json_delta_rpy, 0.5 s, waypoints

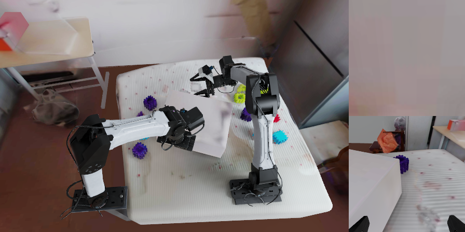R 460 -109 98, -1 96 -28, 100 1 1, 95. L 184 -8 87, 19 -5 -98, -35 -94 -2, 95. Camera -172 22 865, 53 -3 -85, -7 -100 -1

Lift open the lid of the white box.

{"right": {"position": {"x": 1.1, "y": -1.4, "z": -0.7}, "rotation": {"roll": -0.2, "pitch": -0.2, "yaw": -0.1}}, "left": {"position": {"x": 8.2, "y": -2.4, "z": -3.0}, "rotation": {"roll": -0.9, "pitch": -0.2, "yaw": -0.5}}}
